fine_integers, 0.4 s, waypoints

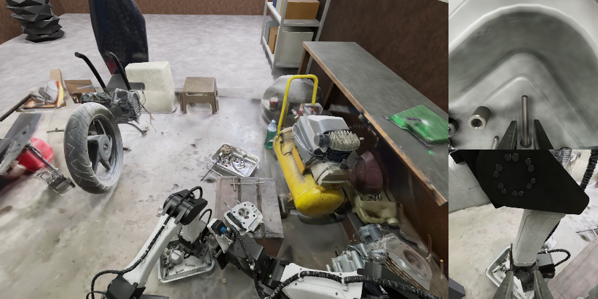R 188 45 444, 55 77 -33, 82 -58 0, 20. L 284 128 16, 17 -6 -98, -33 -94 0, 15. Camera -84 -14 1118, 70 5 -71, 8 -100 1
18836,4484,44386,-19585,-10151,-13911,1959,28370,12796,1603,30554,-5206,2837,1529

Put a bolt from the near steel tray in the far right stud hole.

18863,4527,44463,-19562,-10085,-13843,2041,29010,12479,1513,30509,-5157,3060,0
